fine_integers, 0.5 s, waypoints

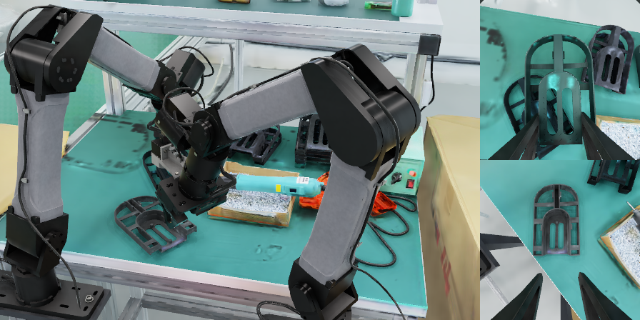R 169 36 84, 28 35 -89, 79 -61 0, 55. L 445 112 76, 60 -2 -80, 10 -99 10, 58. Camera -602 -235 664, 84 19 -50, 22 -98 0
16895,3637,8357,-25799,-12701,-6133,5530,44512,11233,7561,29164,1954,9792,5821

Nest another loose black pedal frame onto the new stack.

16900,3637,8361,-25800,-12698,-6138,5540,50350,5393,8231,27686,-960,11040,4482
